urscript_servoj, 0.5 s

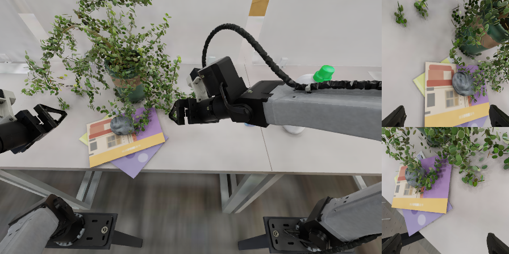R joints 45 91 60 -12 -9 30, 291 20 150, 38 62 -69, 43 -78 -46, 92. L joints 40 46 35 -38 35 -5, 236 384 173, 78 -8 -62, 29 -82 48, 92. Camera -47 -2 566, 58 1 -82, 2 -100 0
servoj([0.7849, 1.5919, 1.0413, -0.2172, -0.1638, 0.5238]) # right
rq_move(2) # right
servoj([0.7063, 0.7969, 0.6050, -0.6571, 0.6092, -0.0892]) # left
rq_move(2) # left

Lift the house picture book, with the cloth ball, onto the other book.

servoj([0.7659, 1.5960, 1.0398, -0.1791, -0.1529, 0.5064]) # right
rq_move(0) # right
servoj([0.7206, 0.7976, 0.6207, -0.7169, 0.6211, -0.0653]) # left
rq_move(1) # left
